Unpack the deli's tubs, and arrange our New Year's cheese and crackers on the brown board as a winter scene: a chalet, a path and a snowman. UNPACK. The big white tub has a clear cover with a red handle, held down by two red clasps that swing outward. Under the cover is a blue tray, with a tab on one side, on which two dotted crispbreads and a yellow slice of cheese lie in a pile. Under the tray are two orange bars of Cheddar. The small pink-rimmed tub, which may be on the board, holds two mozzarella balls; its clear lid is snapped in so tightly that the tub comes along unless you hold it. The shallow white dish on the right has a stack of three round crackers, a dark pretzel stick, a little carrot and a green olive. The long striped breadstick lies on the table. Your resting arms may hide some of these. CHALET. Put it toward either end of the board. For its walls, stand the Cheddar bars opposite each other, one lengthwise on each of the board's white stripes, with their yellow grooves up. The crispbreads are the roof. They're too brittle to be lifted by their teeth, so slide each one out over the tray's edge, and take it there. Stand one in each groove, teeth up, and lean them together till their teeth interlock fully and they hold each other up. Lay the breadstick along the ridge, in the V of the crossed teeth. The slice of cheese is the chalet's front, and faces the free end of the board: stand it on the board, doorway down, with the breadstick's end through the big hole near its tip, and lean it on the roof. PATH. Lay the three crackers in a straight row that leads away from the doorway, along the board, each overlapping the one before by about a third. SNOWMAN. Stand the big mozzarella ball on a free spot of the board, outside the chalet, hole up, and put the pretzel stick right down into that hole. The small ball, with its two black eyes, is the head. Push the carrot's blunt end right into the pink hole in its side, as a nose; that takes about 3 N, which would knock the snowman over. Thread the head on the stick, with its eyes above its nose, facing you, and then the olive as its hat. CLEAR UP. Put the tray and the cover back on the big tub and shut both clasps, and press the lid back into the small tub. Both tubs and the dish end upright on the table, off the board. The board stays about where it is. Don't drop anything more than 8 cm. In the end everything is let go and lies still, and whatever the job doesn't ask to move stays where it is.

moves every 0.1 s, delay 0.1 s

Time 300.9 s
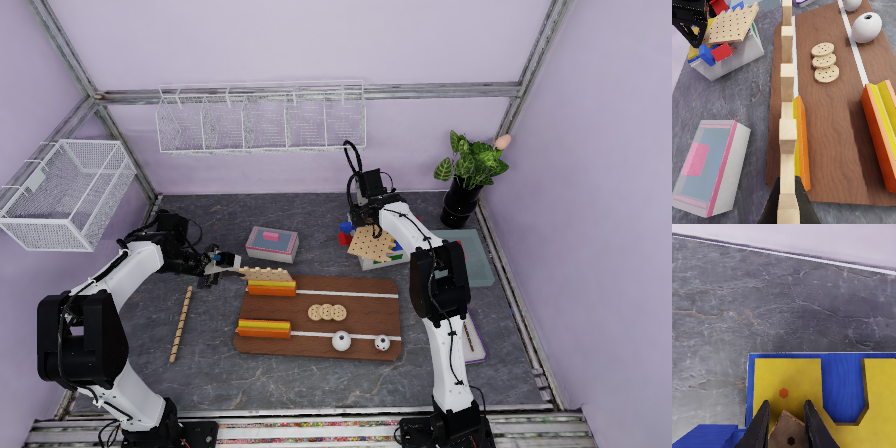C551 R520701420485581557597502524025 L444689362579558520498534406006

R500498502
R501499502
R501499502
R502494502502500500500
R504490502503500500500
R507491499503500500500
R509491497503500500500
R511491496503500500500
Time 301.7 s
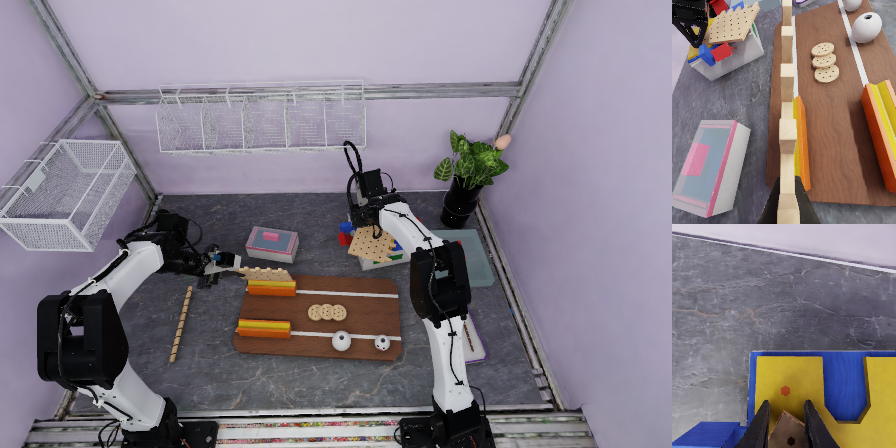C551 R520701419484581556597502524025 L444689362579558520498534406006

R511491498504500500500
R511492500504500500500
R513492501504500500500
R512492503504500499500
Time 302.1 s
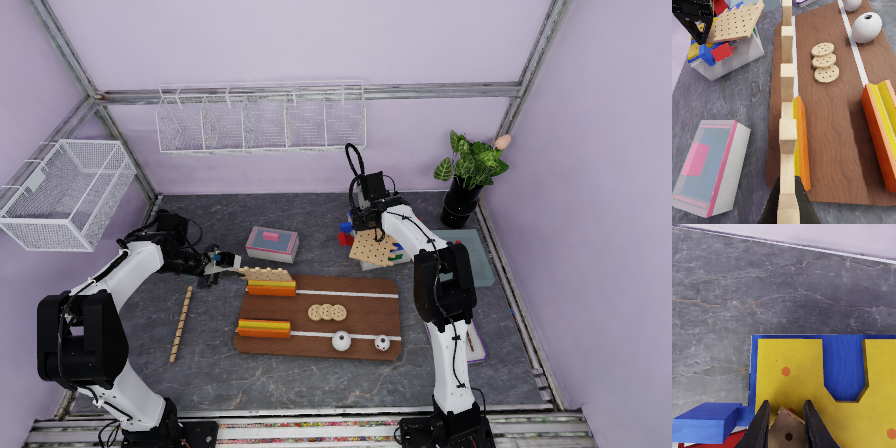C551 R521700416483581556597503524025 L444689362579558520498534406006

R510494503504500499500
R509497502503500498500
R508499502503500498500
R508499502
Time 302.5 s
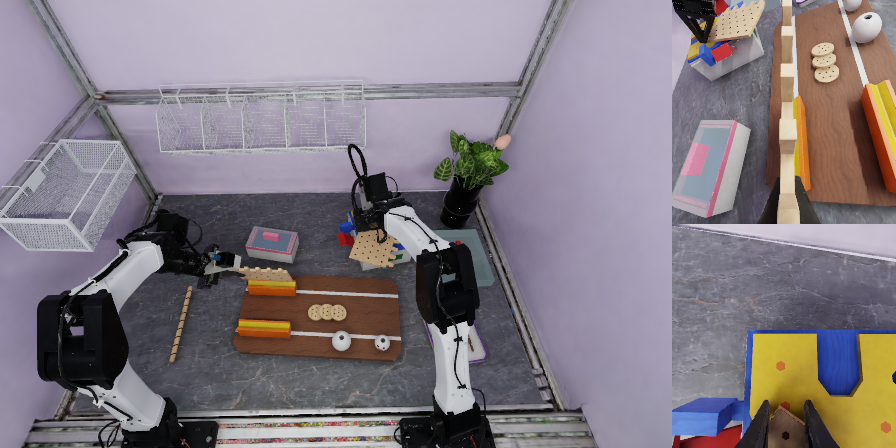C551 R522700415483581556597504524025 L444689362579558520498534406006

R508499503
R508499503
R508499502
R508499502
R508499502
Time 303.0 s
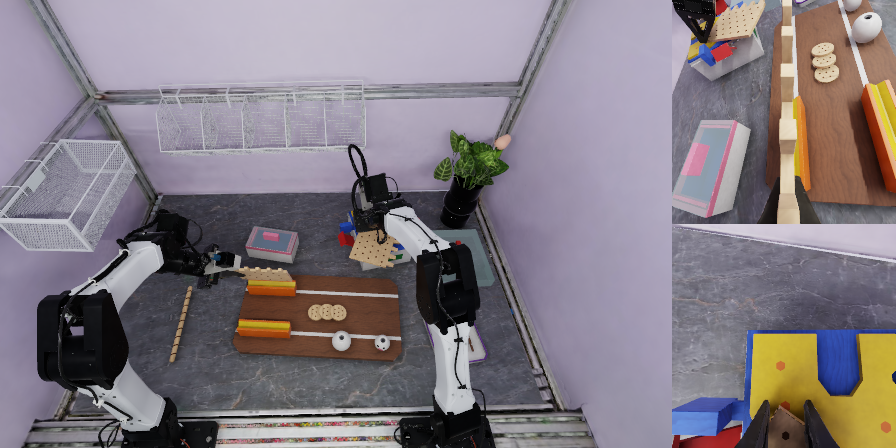C551 R522700415483581557597504524025 L444689362579558520498534406006

R508499502
R507499503
R505499502
R503499502
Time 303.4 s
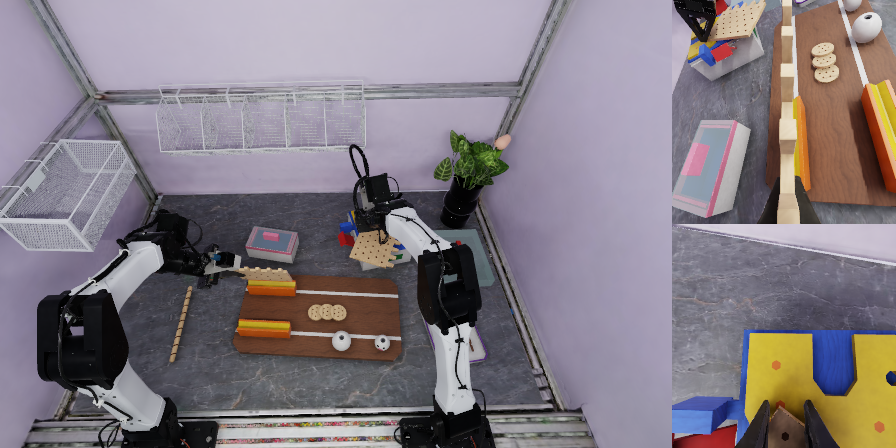C551 R523700415483580557597502525025 L444689362579558520498534406006

hold
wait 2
R500482500500500500500
R498465500
R498445492500500501500
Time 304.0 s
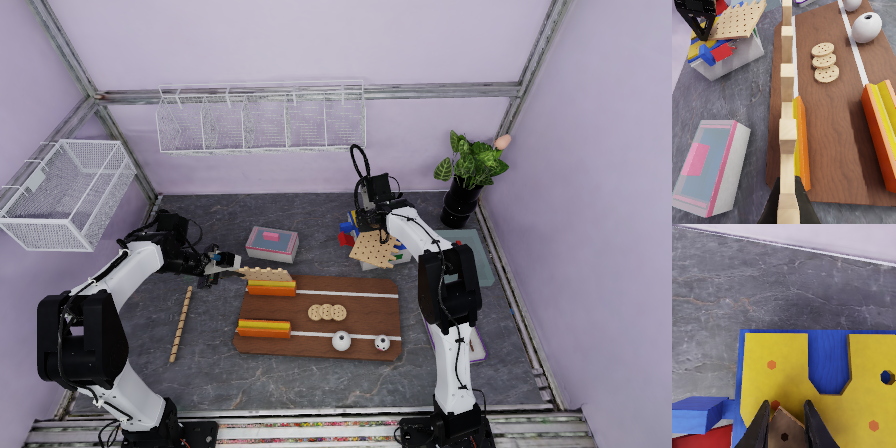C551 R524699415484581557597502525025 L444689362579558520498534406006

R498431486501500502500
R500434475502505507504
R500439469503509511500
R501450467504513515508
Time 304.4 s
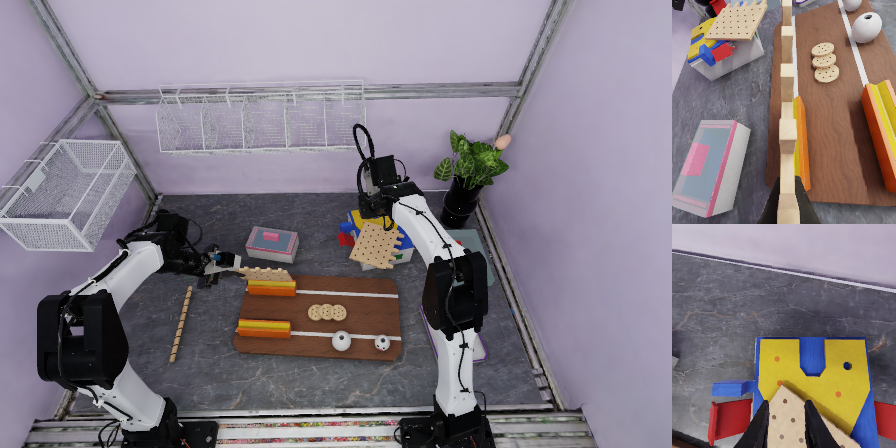C551 R525680413483578560597503523026 L444689362579558520498534406006

R501462468503516518506
R499476471503517520500
R496482476505517522500
R495487479507517523500
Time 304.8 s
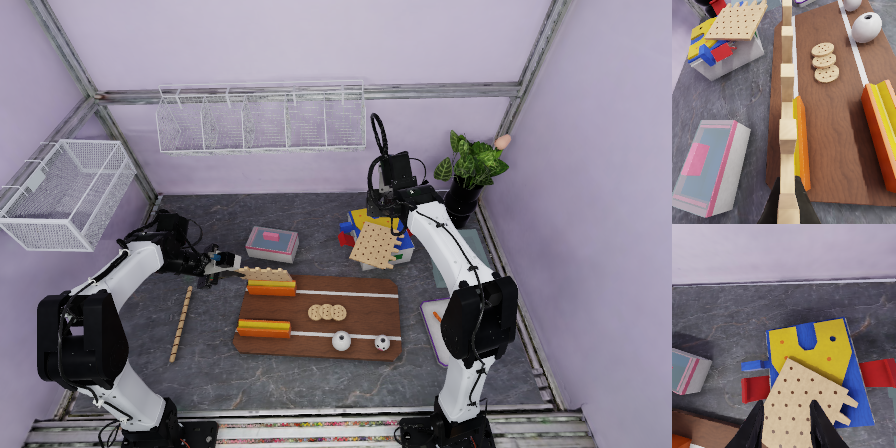C551 R528668403482574565598515511033 L444689362579558520498534406006

R494486482509517524500
R494485484511516525500
R494485485511516526500
R495486485511515527500
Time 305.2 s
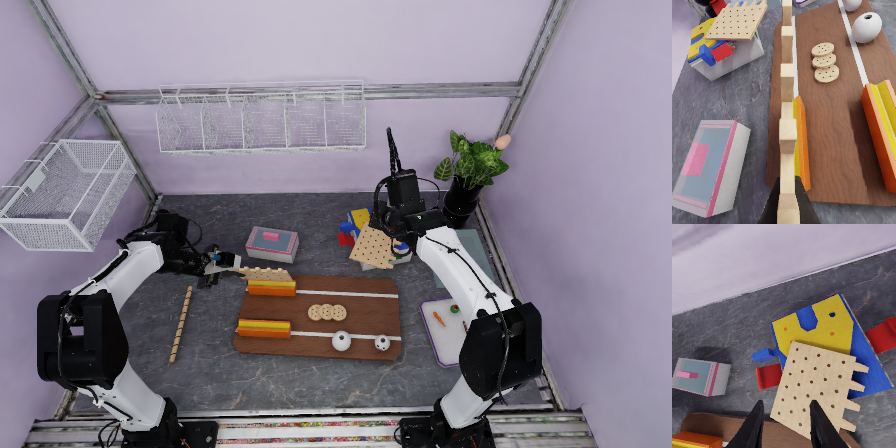C551 R529668392480567571594535494033 L444689362579558520498534406006

R495487485511515527500
R495489485511514528500
R494490485511513528500
R494492486511513528500
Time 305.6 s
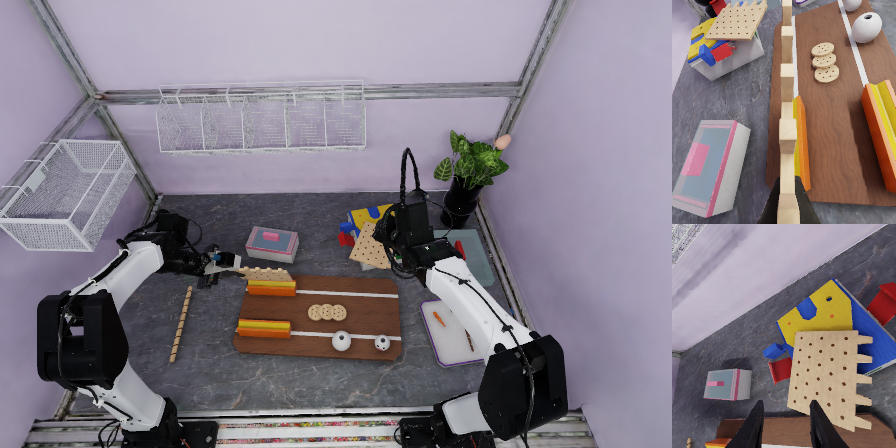C551 R530669385477558578584553485033 L444689362579558520498534406006

R495494485511512529500
R495496485511511529500
R497497485511511529500
R496499485511510530500
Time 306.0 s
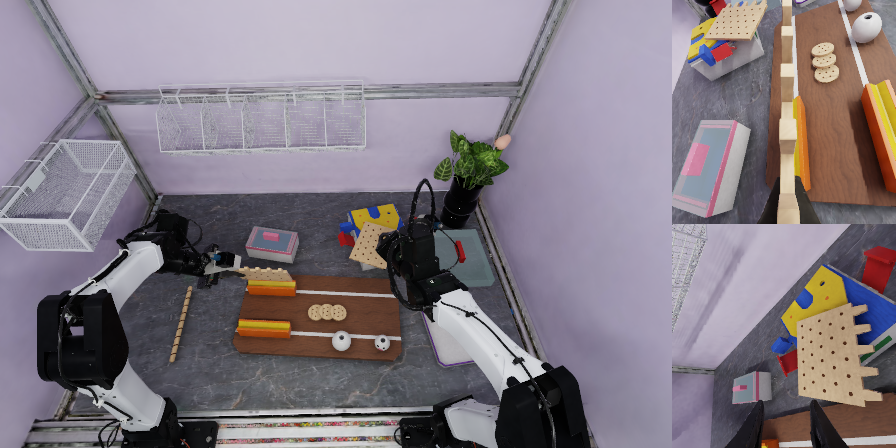C551 R531673376475547585564574478033 L444689362579558520498534406006

R496501485511509530500
R497503485510508531500
R496503485510507531500
R496506485511507531500
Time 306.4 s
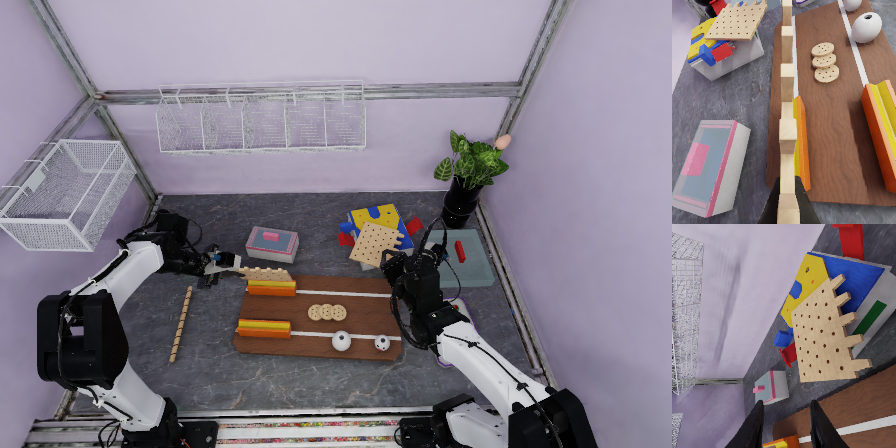C551 R532680368474536589542588477033 L444689362579558520498534406006

R496509484511506531500
R496512490511505529500
R495511496511504527500
R491507510511503520500
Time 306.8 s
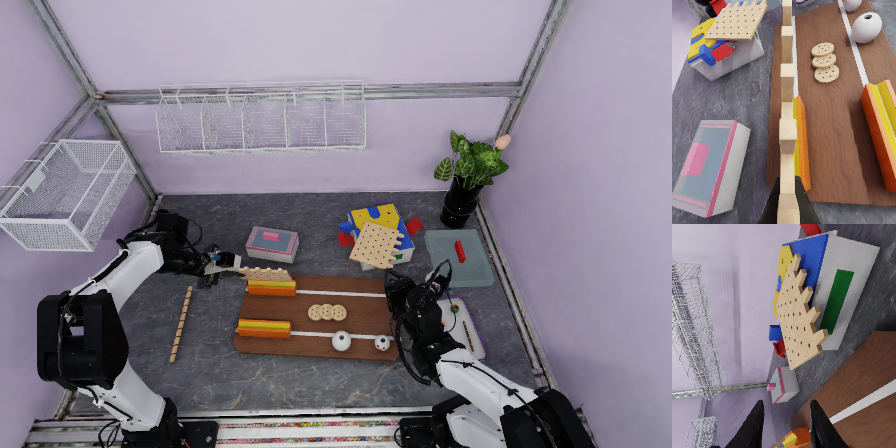C551 R533691362473527592519596477033 L444689362579558520498534406006

R489501516510501515500
R489491520511500511500
R490485517512500509500
R491486516510499507500
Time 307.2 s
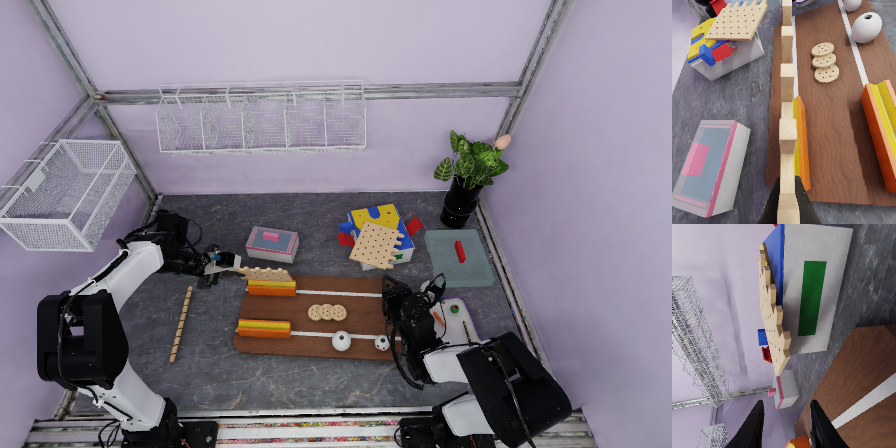C551 R532699364473524593509597478033 L444689362579558520498534406006

R491488515508499506500
R491489515507499505500
R491491515506499504500
R492493514505499504500
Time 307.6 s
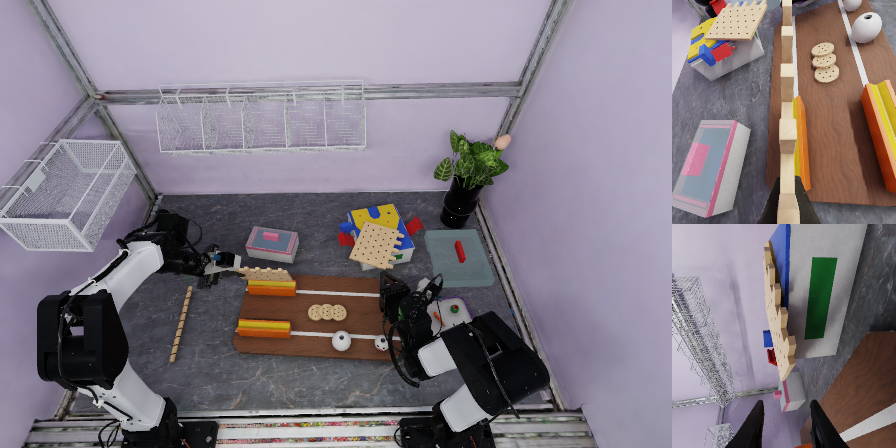C551 R531699367473519594506598482033 L444689362579558520498534406006

R492495513504499504500
R493496513504499503500
R494497511503499503500
R494496509503499503500
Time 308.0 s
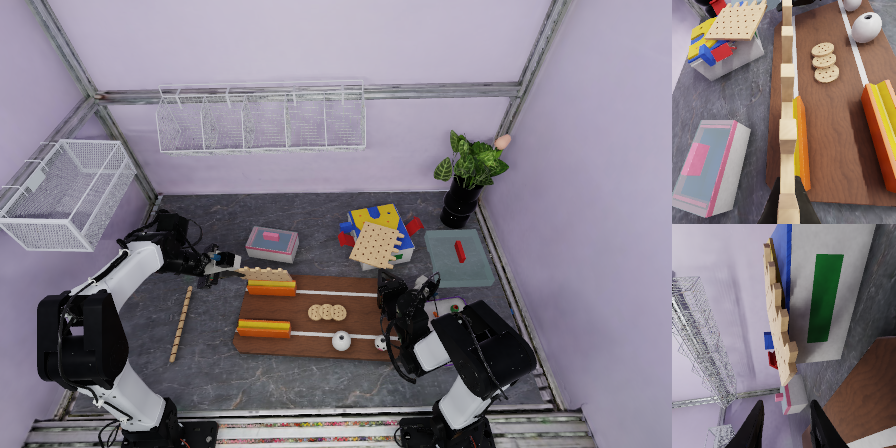C551 R530700370473518595506598483033 L444689362579558520498534406006

R495494506503498503500
R495494506503498503500
R495495505502498503500
R494496505502498502500
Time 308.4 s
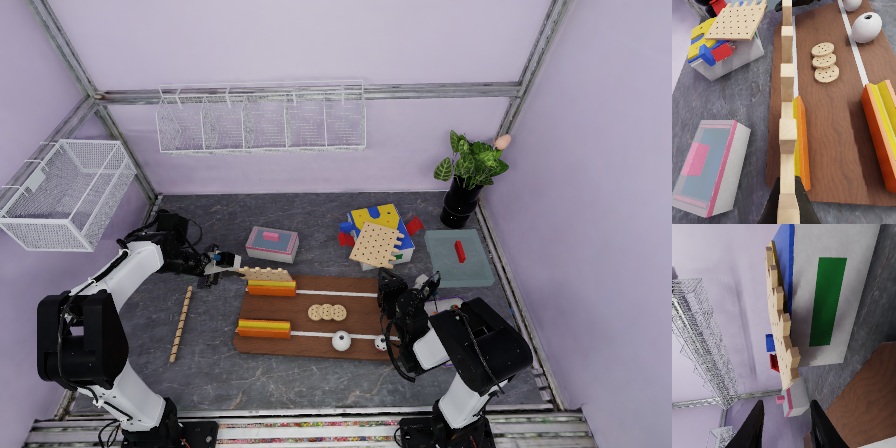C551 R530700371473516595505599485033 L444689362579558520498534406006

R494497504
R495498502
R497499500
R498500500
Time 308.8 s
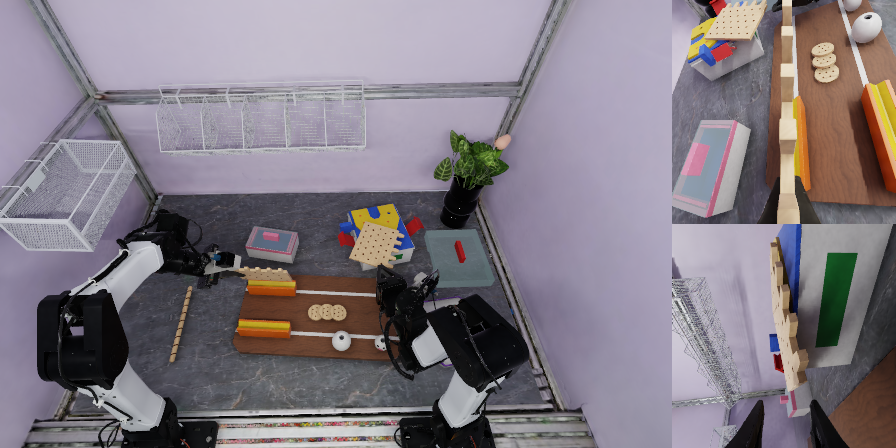C551 R529699372472514595504599486033 L444689362579558520498534406006

hold
hold
hold
hold
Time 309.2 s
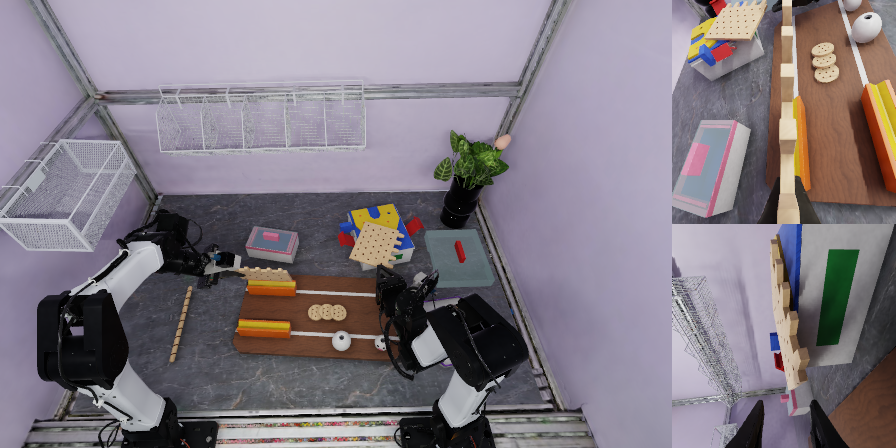C551 R529699372471514595503599486033 L444689362579558520498534406006

hold
R500504501501501498500
R499508502503501496500
R499510504504501495500
R499507505506500494500
R499498507506500495500
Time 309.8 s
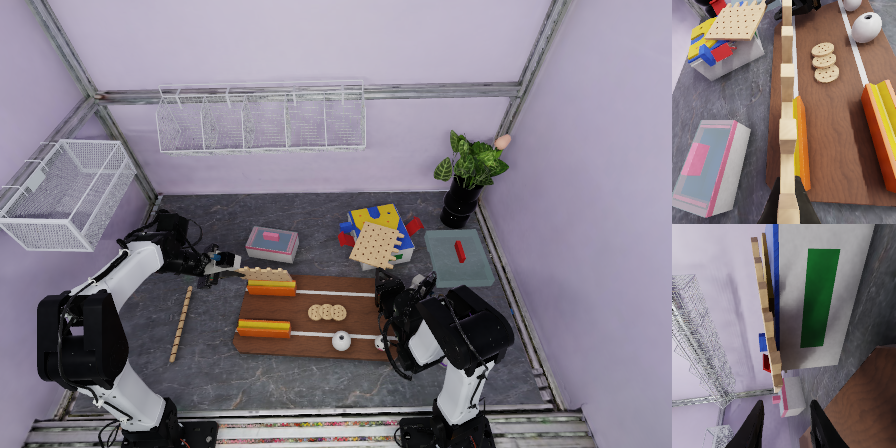C551 R529703372471516594505599485033 L444689362579558520498534406006

R499494509506501496500
R499493511504501497500
R499497512502501497500
R499500511501501497500
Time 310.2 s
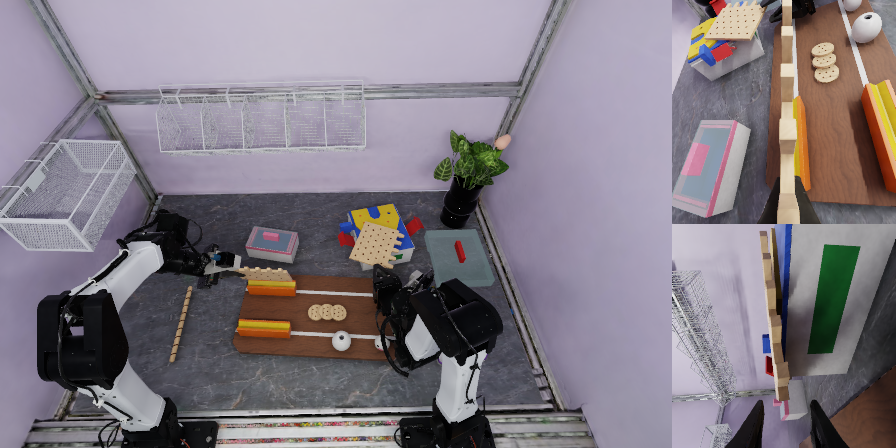C551 R527702376471511595507599490033 L444689362579558520498534406006

R499504510499501497500
R500508506498501496500
R500508505497501496500
R501508506497501496500
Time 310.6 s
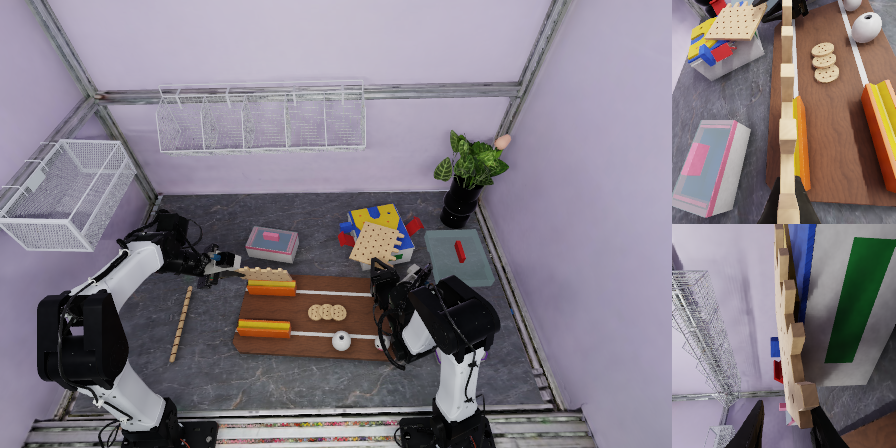C551 R526700379471509595506600493033 L444689362579558520498534406006

R501508506497501496500
R501506506498501497500
R501505505498501497500
R502506503498501497500
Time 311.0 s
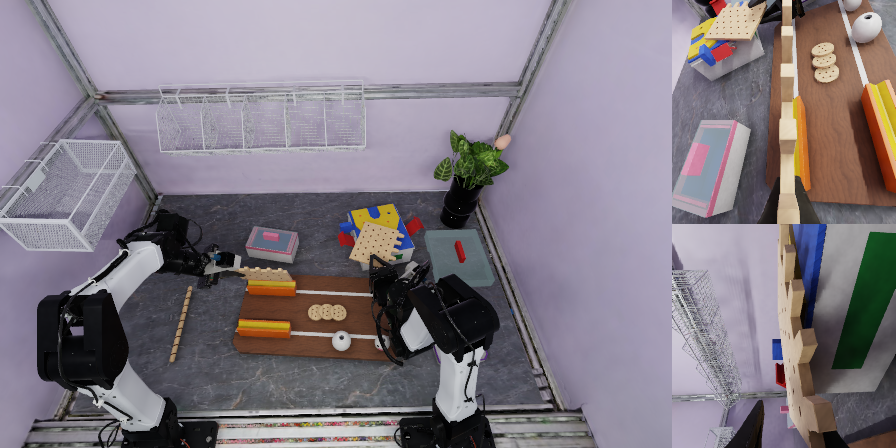C551 R525700381471508595506600493033 L444689362579558520498534406006

R502506502498501497500
R503508500498501497500
R503508500498501497500
R503507500498501497500
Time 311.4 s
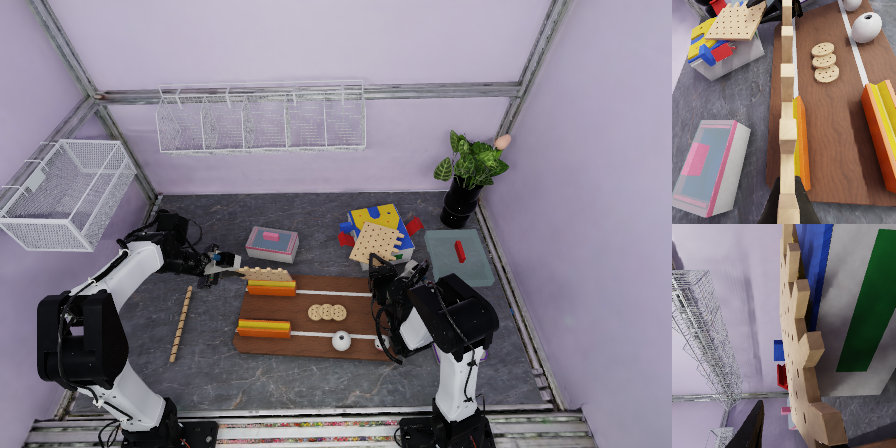C551 R525699382471508595506600494033 L444689362579558520498534406006

R503505500498501497500
R503505500498501497500
R503504500
R503502500
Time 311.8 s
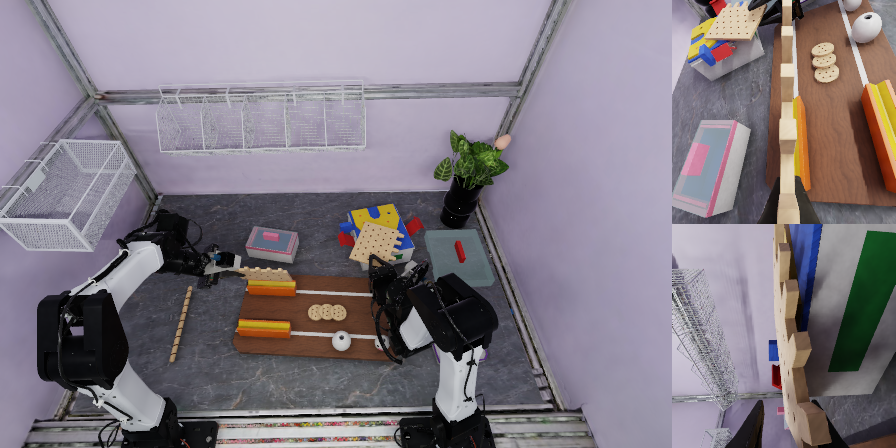C551 R525701382471510595508599492033 L444689362579558520498534406006

hold
hold
R501498500
R501497500
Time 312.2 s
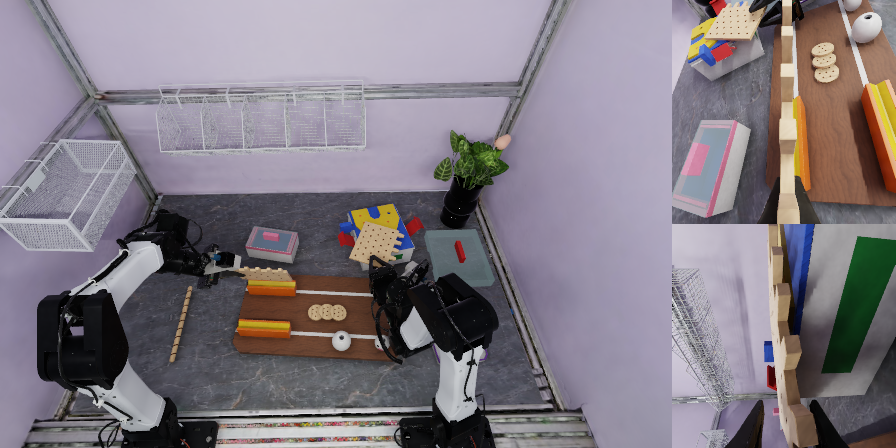C551 R525702382472511595509599491033 L444689362579558520498534406006

R500497500
R500497500
R500497500
R499497500
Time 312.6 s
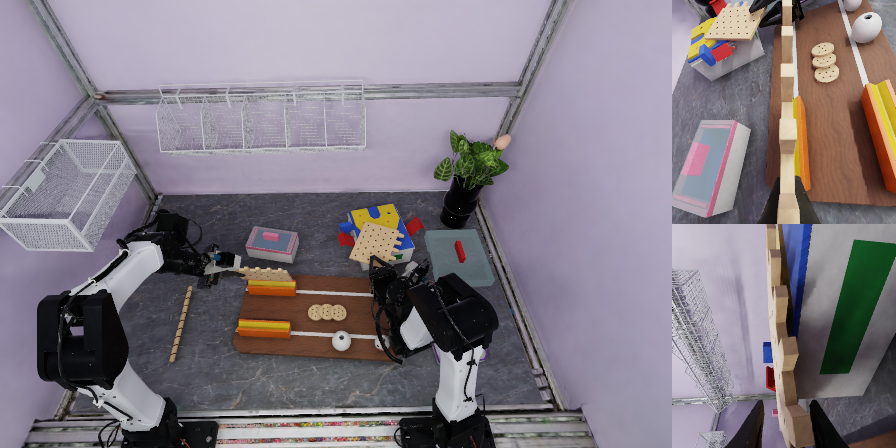C551 R526702382472512595510599491033 L444689362579558520498534406006

R499497500
R499497500
R499498500
hold
hold
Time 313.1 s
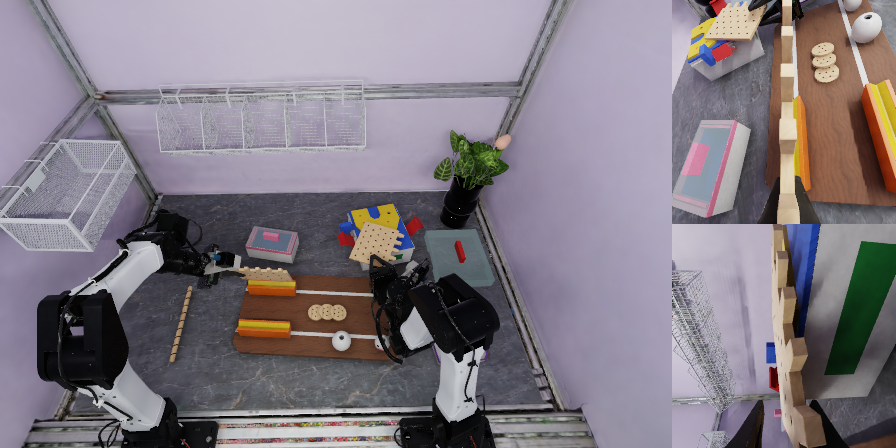C551 R526701382472511596509599491033 L444689362579558520498534406006

hold
R500500500500499500467
R500501500500499500467
R499500500500499500486
R500512498496499499495
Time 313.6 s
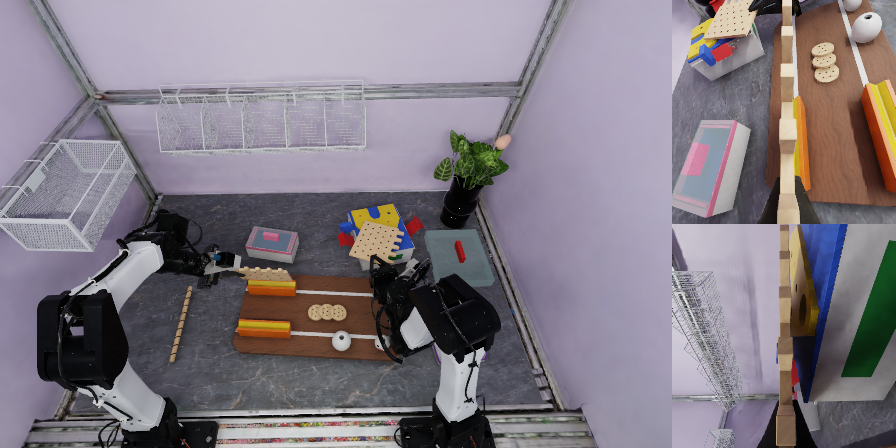C551 R525698382472507596508600495006 L444689362579558520498534406006

R500510498497500499495
R500510498497500499495
R501510499497500499495
R500510499497500499495
R500510499497500499495
R501509499497500499495
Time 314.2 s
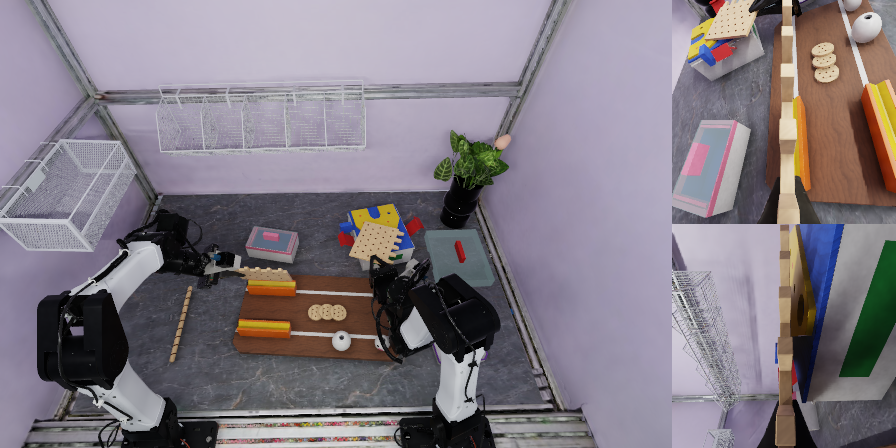C551 R525699382472507596508600495005 L444689362579558520498534406006

R500499498497500499495
R500488498497500499495
R501471497497500499495
R500457496
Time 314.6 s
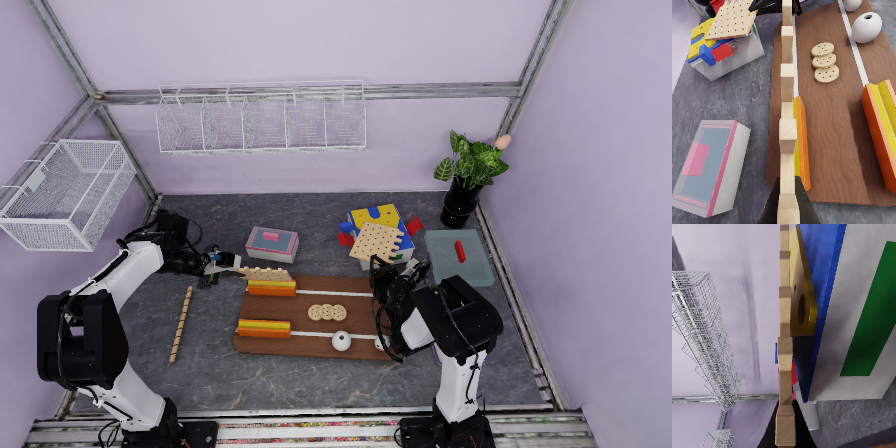C551 R526698382472510596509599493005 L444689362579558520498534406006

R501450491500499499495
R501447487502498499495
R499456484502495493495
R496463482502492488495
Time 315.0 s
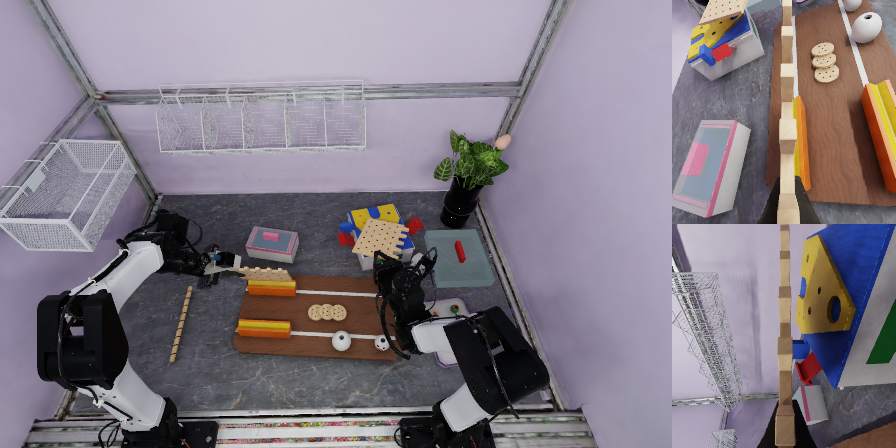C551 R527688378473515595511599488005 L444689362579558520498534406006

R493471481502488483495
R491473480502486480495
R490472480503484479495
R489471481504483479495
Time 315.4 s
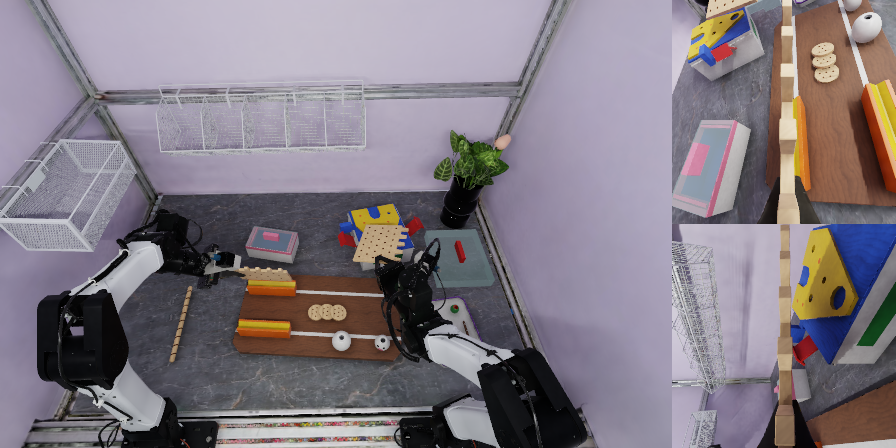C551 R527685371466525591529595485005 L444689362579558520498534406006

R489471482505482479495
R489473482505481479495
R490473483506480479495
R490472483507480480495
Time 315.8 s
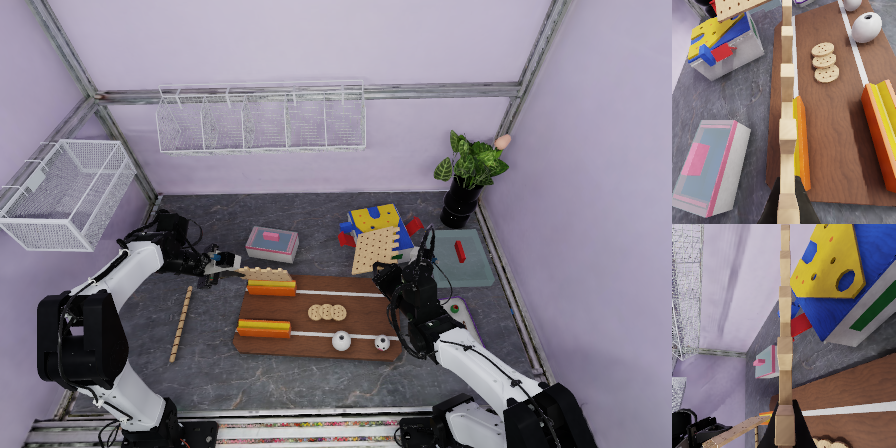C551 R524683365458537583551585488005 L444689362579558520498534406006

R489472484508479481495
R489472484508478482495
R489472485509477483495
R489471485509476484495
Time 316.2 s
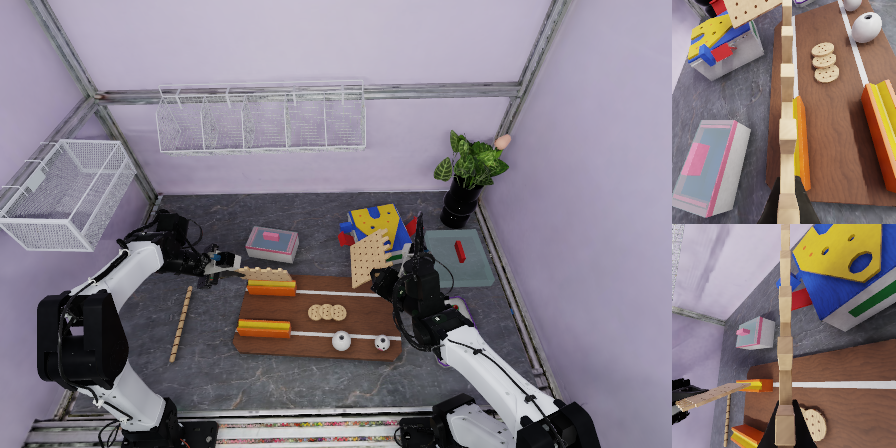C551 R522683359451548572568573498006 L444689362579558520498534406006

R488470485510475486495
R487470485511475487495
R487472485511474488495
R486474485511474488495
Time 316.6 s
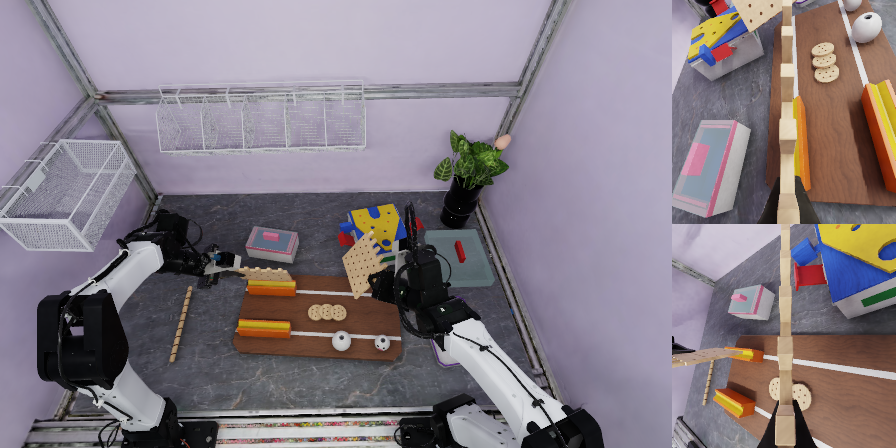C551 R520682354444557560578561514006 L444689362579558520498534406006

R486475486511473489495
R486476487511472490495
R485477486512471492495
R485478487512471493495
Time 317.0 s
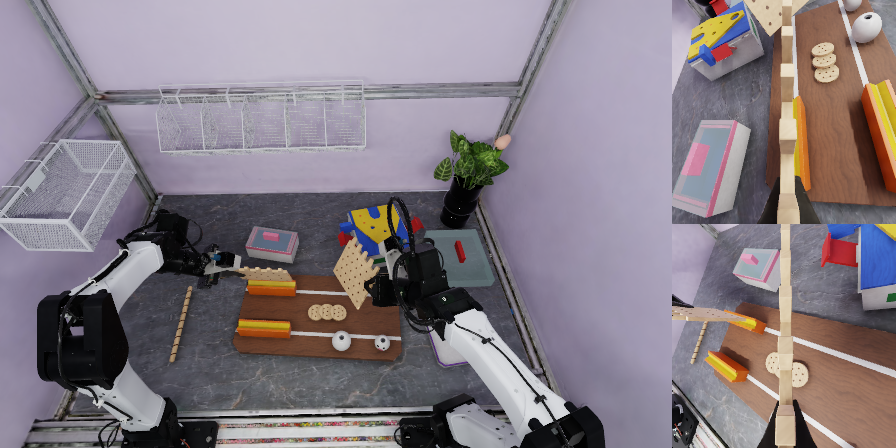C551 R517681348439564546579550535006 L444689362579558520498534406006

R485478486512471495495
R484478487512470496495
R483479487513470498495
R483480487513470500495
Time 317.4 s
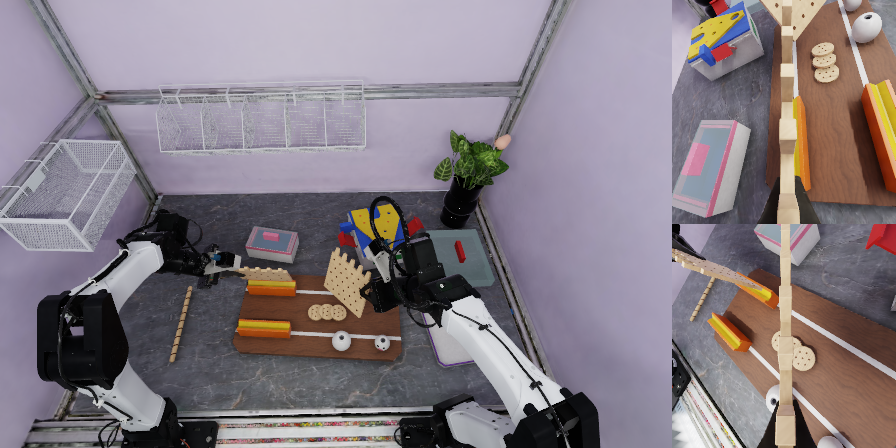C551 R515681344435569530571543556006 L444689362579558520498534406006

R482481487513469502495
R481481487513469503495
R479482488514469505495
R478484487514469507495
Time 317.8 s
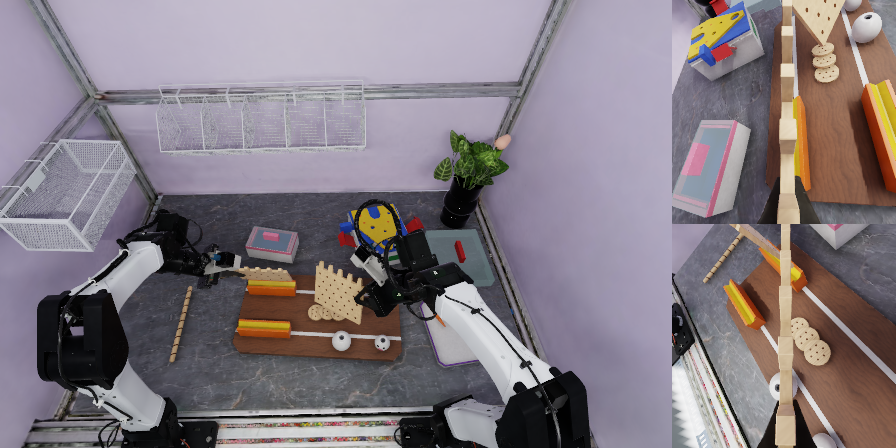C551 R511682339431571514555538574006 L444689362579558520498534406006

R476487488514469509495
R473489489514469510495
R468491491514470512495
R466492493514472513495
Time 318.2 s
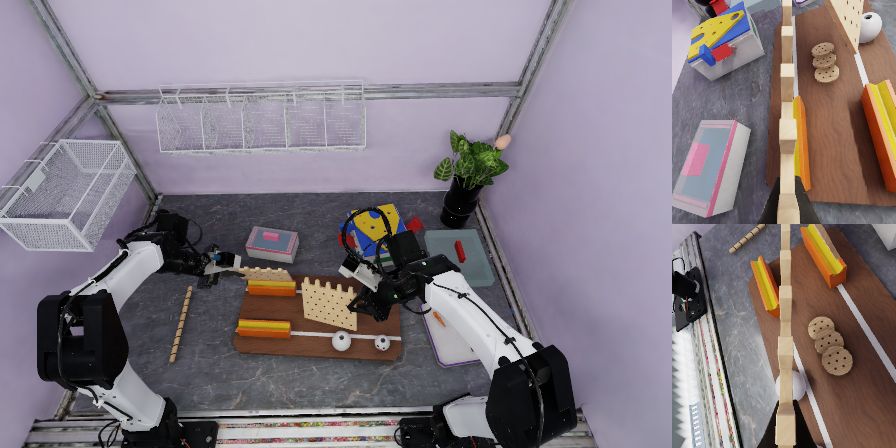C551 R507685336428569498532536588006 L444689362579558520498534406006

R459491498513477513495
R454489503512482513495
R448486510511489512495
R445484514510494512495
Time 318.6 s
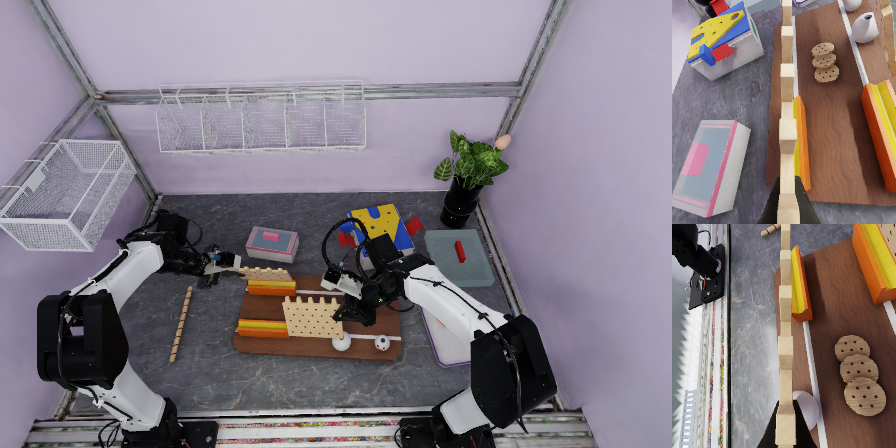C551 R497691332427567483510535593006 L444689362579558520498534406006

R455481515508498511495
R457481517507500510495
R460481518506501509495
R463482516506501508495
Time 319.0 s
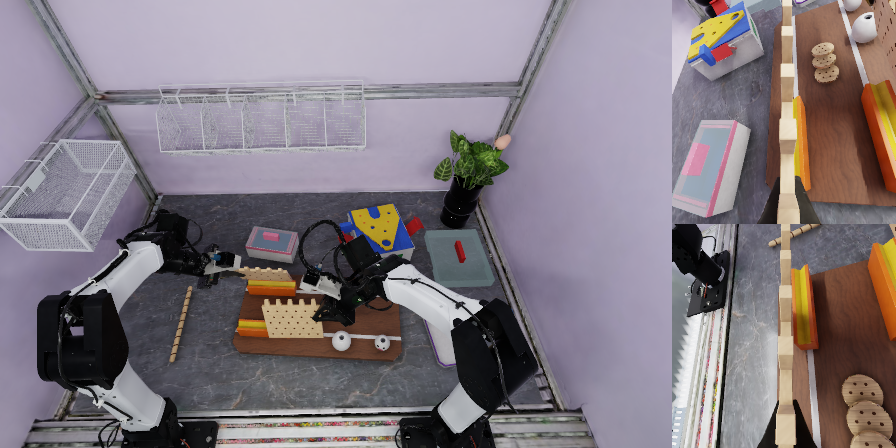C551 R486693333426564481505534594006 L444689362579558520498534406006

R466481515505501507495
R470480515505502507495
R471479515505502507495
R477479513505501507495
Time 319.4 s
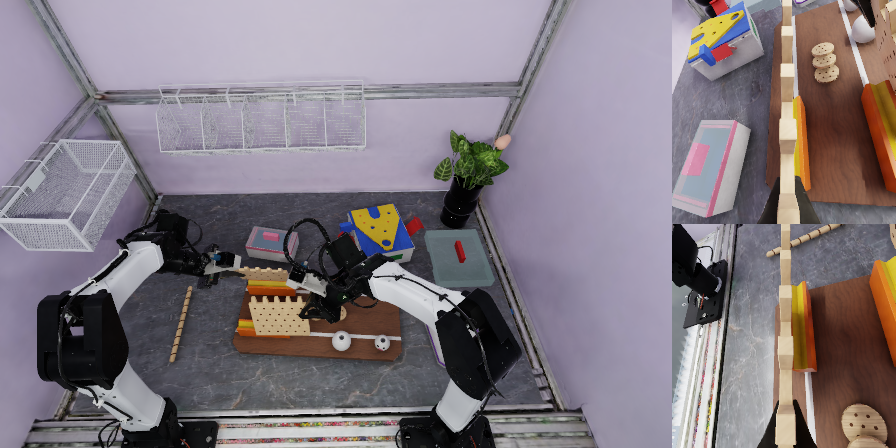C551 R478693335425564480505535594006 L444689362579558520498534406006

R479480512506501507495
R480479512506501507495
R479480512506501507495
R479479513506501507495
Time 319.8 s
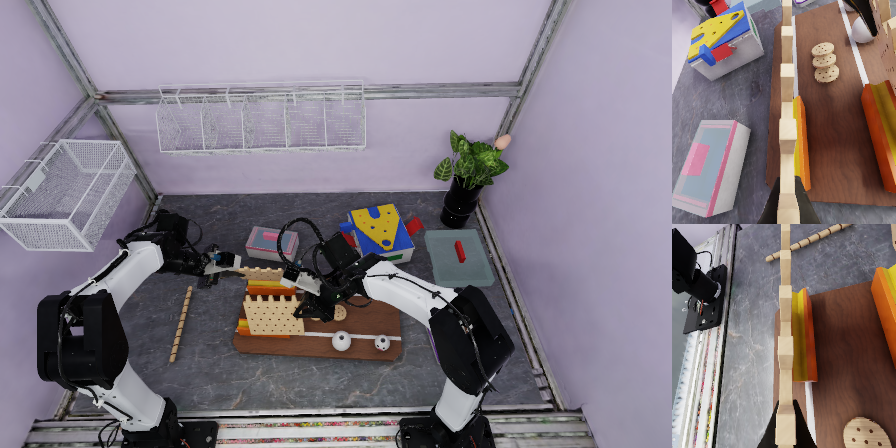C551 R475694335425563480505536593006 L444689362579558520498534406006

R479479513506501507495
R480479513506501507495
R482479513507501507495
R485479512507501507495
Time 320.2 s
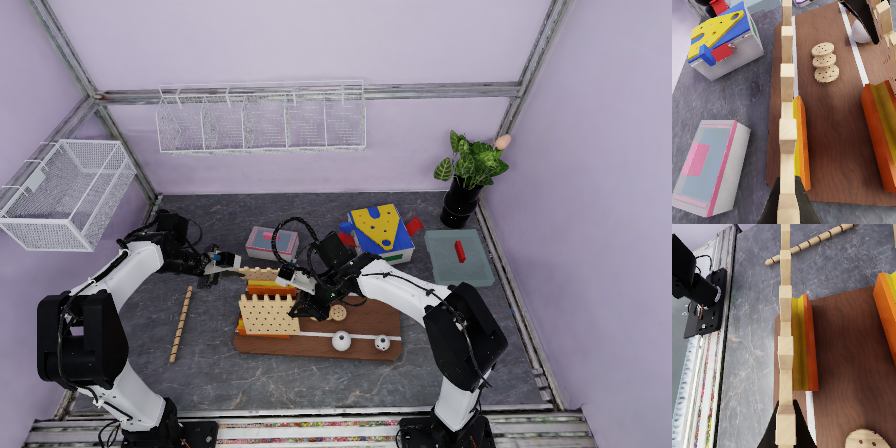C551 R473694336425563479505537593006 L444689362579558520498534406006

R487479512507501507495
R487479512507500507495
R487479512507500507495
R487479511507500507495
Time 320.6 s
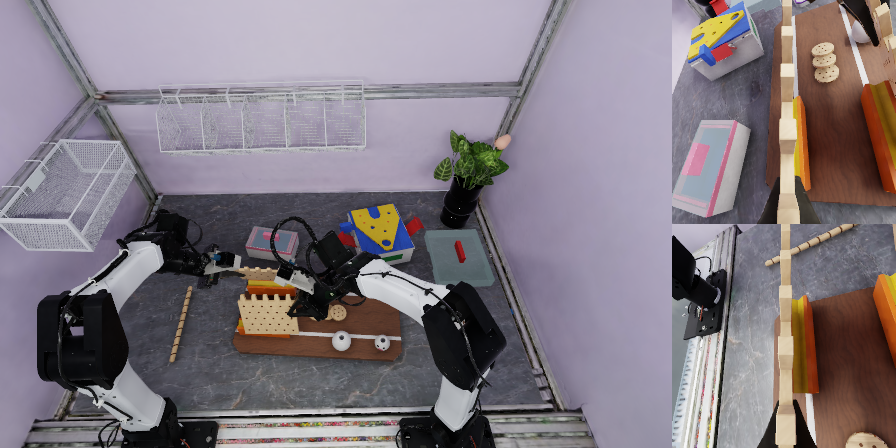C551 R472693336425563479505537593006 L444689362579558520498534406006

R489482509507500506495
R493487505505500505495
R496492502503500503495
R499495499
